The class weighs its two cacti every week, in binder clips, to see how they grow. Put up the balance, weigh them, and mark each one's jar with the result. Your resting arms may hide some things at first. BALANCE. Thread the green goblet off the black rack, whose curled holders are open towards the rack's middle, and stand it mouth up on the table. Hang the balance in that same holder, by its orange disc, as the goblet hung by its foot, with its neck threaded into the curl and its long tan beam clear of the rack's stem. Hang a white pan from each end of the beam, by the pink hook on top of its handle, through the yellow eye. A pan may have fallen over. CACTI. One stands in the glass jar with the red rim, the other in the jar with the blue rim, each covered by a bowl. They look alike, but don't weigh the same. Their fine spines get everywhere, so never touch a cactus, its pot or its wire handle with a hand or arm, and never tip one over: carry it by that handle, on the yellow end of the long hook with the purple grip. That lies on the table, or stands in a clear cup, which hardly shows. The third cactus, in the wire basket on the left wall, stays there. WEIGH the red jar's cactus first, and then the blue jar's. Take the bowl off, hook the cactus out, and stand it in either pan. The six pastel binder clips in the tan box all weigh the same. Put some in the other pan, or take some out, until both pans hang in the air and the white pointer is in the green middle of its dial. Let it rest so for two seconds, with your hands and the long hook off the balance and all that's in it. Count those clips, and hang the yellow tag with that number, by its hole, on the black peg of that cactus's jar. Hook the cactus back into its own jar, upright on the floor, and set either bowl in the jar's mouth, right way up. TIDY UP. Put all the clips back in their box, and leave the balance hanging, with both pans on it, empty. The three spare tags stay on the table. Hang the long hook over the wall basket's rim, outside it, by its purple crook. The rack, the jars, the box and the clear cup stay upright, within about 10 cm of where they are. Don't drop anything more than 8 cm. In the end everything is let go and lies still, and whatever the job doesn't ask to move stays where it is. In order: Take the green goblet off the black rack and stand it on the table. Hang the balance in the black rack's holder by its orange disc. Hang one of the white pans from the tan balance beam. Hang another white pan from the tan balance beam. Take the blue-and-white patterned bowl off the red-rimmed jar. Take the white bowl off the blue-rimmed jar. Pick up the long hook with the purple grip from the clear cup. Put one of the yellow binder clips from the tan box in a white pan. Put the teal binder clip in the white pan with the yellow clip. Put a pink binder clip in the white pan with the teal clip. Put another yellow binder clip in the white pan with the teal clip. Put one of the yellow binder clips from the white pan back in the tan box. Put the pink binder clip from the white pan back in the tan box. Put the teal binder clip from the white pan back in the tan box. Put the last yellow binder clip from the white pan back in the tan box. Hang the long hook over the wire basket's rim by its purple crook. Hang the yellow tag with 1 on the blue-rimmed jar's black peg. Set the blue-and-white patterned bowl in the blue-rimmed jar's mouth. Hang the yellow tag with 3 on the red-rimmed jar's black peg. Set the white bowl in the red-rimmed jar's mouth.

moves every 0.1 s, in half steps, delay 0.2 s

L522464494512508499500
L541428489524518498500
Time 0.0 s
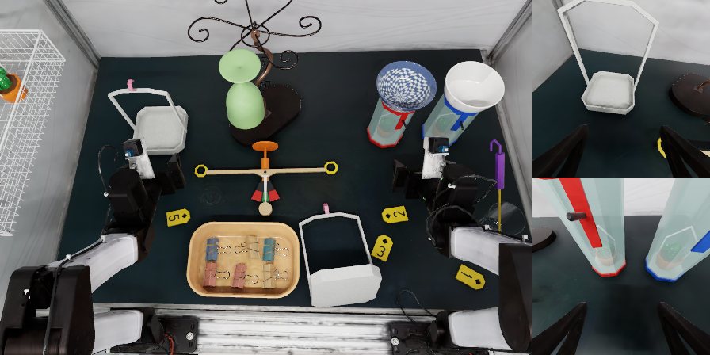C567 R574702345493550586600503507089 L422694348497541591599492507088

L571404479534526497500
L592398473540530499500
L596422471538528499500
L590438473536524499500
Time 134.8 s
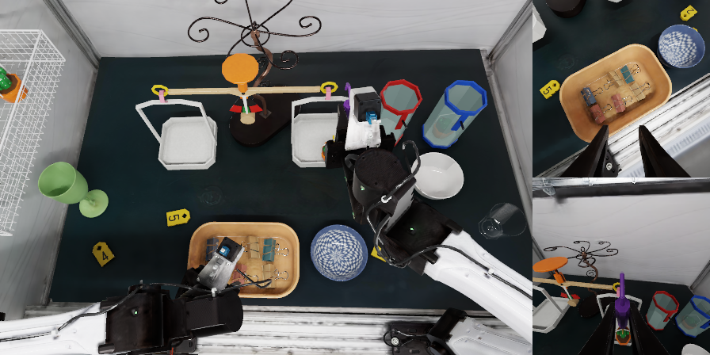C567 R524631341490511599599499511014 L470683275532584543582498443036

R480490556504494504490 L532502504507564483500
R485502539504494504490 L534502503507564483500
R486514527504494504490 L538502503509568481500
R487526517504496504490 L544504501511570481500
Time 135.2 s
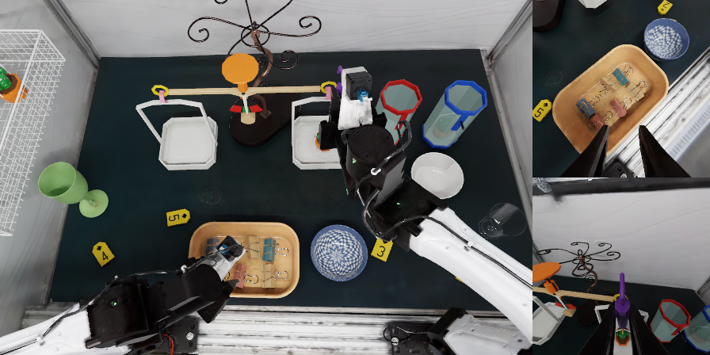C567 R522633349488511599599498512014 L470685278545582536568496426036

R489540513 L548506502510570479500
R489558513 L556508500512570475500
R489562513 L560512502512570475500
R491556513 L566518501514570473500
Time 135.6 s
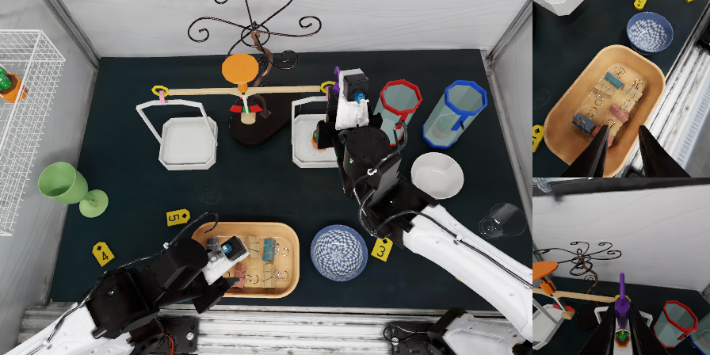C567 R521638350487509599599499513014 L471689279554580524547495412036

R493552511 L571516505516566471500
R493534509 L560502504516552473500
R495524508 L557496506516544473500
R493518509 L553492506516536473500
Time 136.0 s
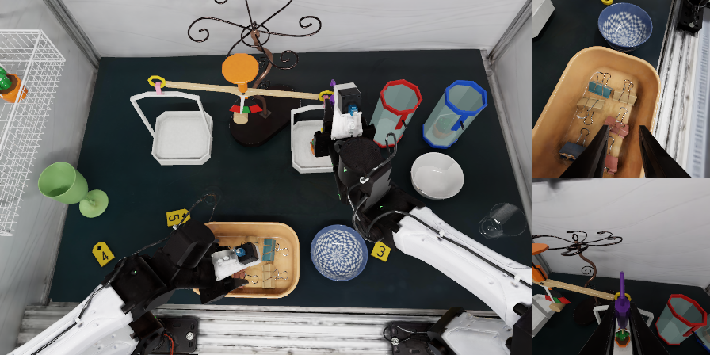C567 R521647351487510599599499513014 L477698279562578506519492402036

R495518508 L549496508512532475500
R495522508 L540500505510528477500
R494524506 L536494505510524479500
R494522506 L530490504508520479500
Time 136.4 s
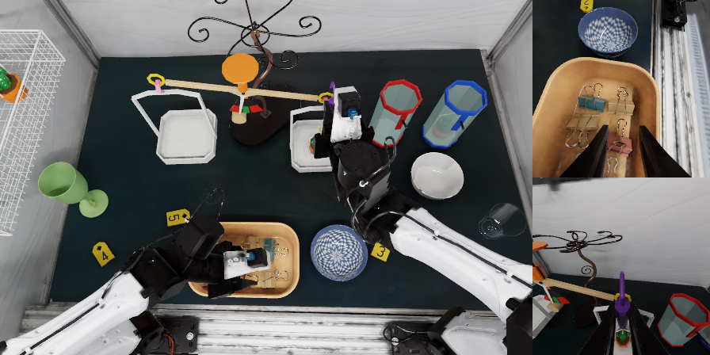C567 R520647351487508599599500513014 L482700280566575500506495400036

R494528506 L526486504507514481500
R494530506 L520486503505510484500
R494534506 L516486501503508486500
R495532508 L514486501503506488500
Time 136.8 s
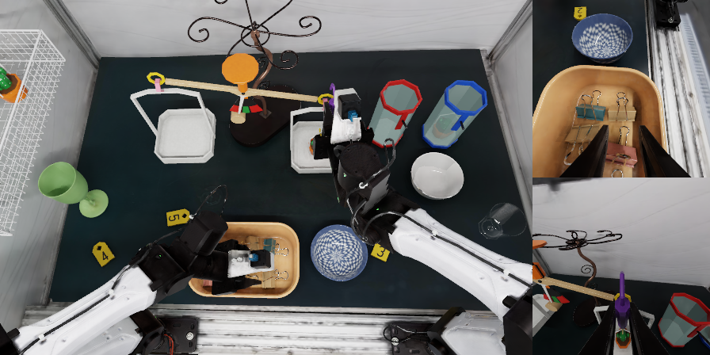C567 R520648351487507599599501513014 L483700280568573499502497400036

R495526508 L514488501501506490500
R494526506 L514488501501506490500
R494526506 L512490501501506490500
R494526506496498496490 L508492501501504492500
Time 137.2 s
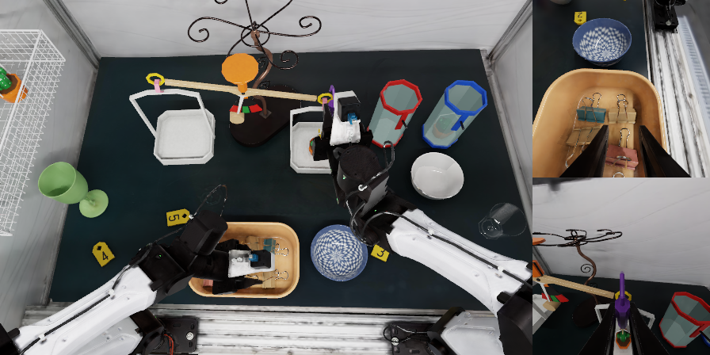C567 R520649351487506599599501513014 L484700280570572498500497400036

R494526506496498496490 L504494500
R494526506494498496490
R496524504494498496490
R498516502
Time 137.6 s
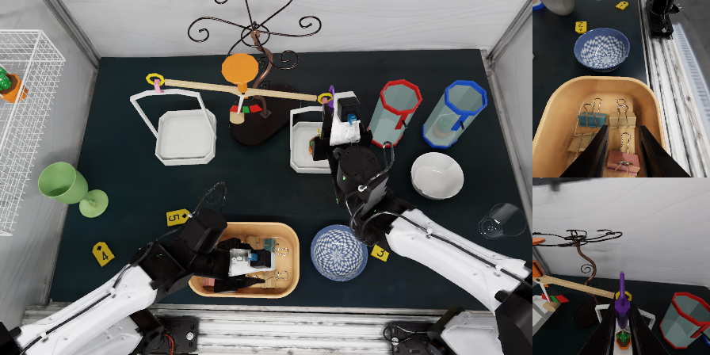C567 R520650351487507599599501513014 L485698281572569497498498400036

R500512502
R500510502
R500510502
R500508500
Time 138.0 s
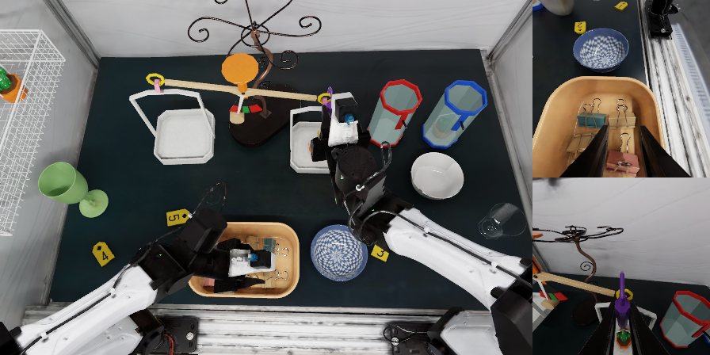C567 R520651351487507599599500513014 L485699280572569497498497400036

R500506500
hold
hold
hold
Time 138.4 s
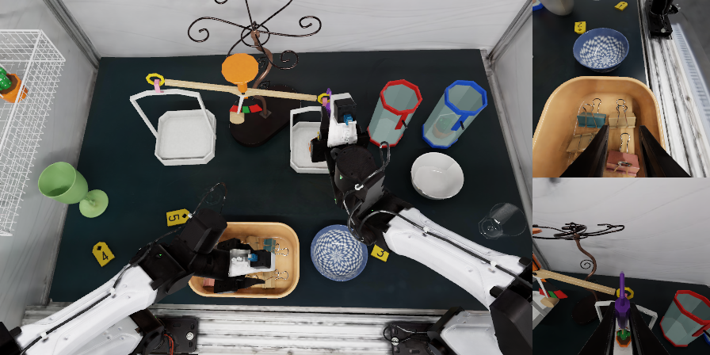C567 R519652351486509599599500514014 L485699280572569497498497400036

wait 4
R501498492 L514516501502496498500
R503500486 L528530502504494494500
R504498478 L538536505503494492500
R506490473 L547530511505494492500
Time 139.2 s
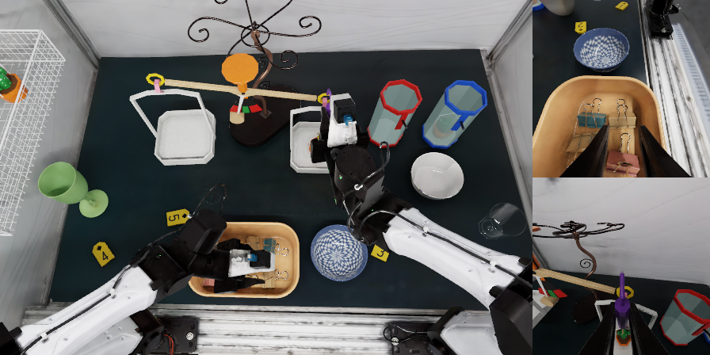C567 R520654351486510599599499514014 L486702279572569497499497400036

R505484465 L550516520507492489500
R507482461 L550510520509494489500
R510476449504502504490 L535504515505494492500
R513472439506504504490 L525498514506494494500
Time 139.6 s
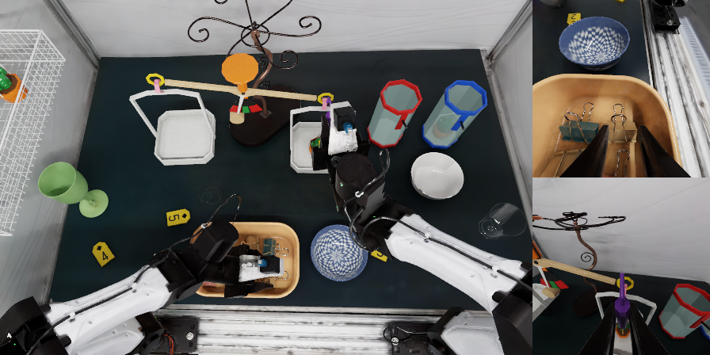C567 R520656347485511598599498515014 L491707279573568498500497400036

R518470422504504504490 L517492513506496494500
R522470414504504504490 L513494507504498496500
R521474434504506504490 L508498505
R538472443502506502490 L508498503502498498464
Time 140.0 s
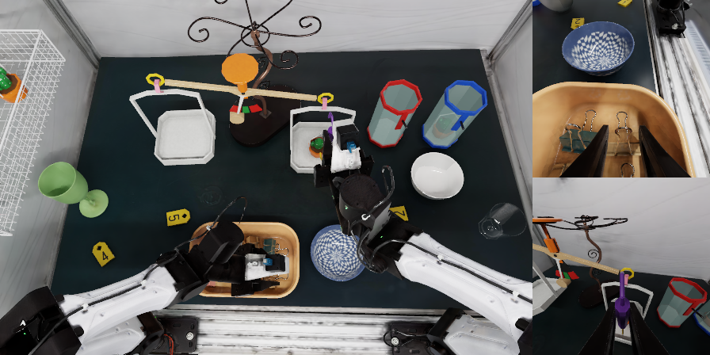C567 R520654336483510598599499517014 L493707281575566500501499400036

R552470446500506500490 L506500502500498500464
R547474454 L504498502500498500485
R554462466 L502500502500500500484
R558464478 L502498502500500500484
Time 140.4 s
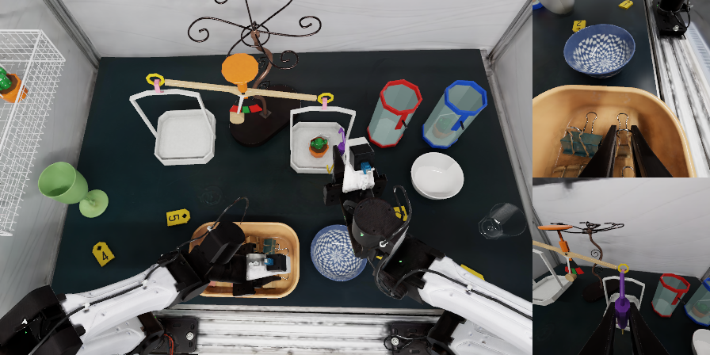C567 R526649327484508598599500516014 L493707281575566501502499400016

R565466481498504494490
R551470486
R539474487
R531478490
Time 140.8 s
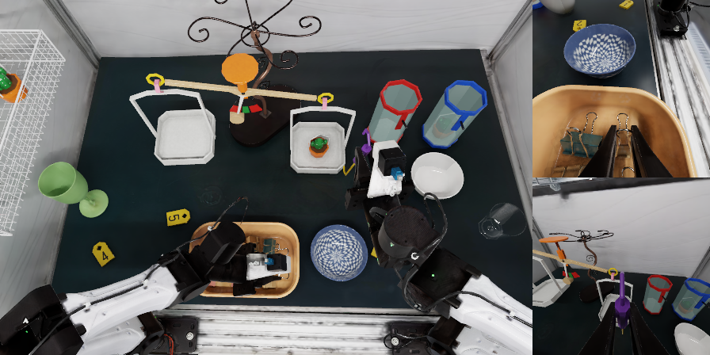C567 R535644324487508599599501513014 L494707281575566501502499400016

R533470489
R529462488
R523460488
R517462491506498502490
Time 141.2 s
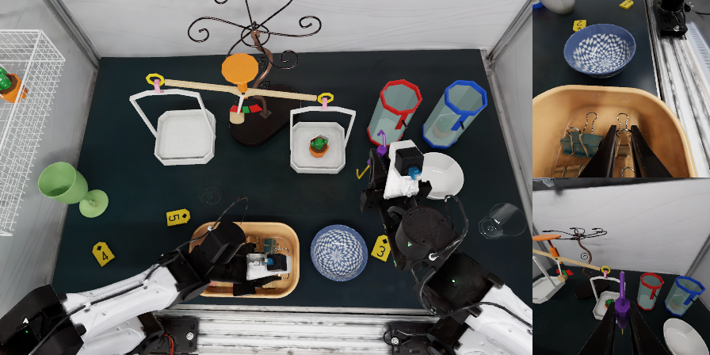C567 R540644323488511599599499513014 L494707281575566501502499400016

R518462493506498502490
R518462493506498502490
R517460491506498502490
R515458491506498502490
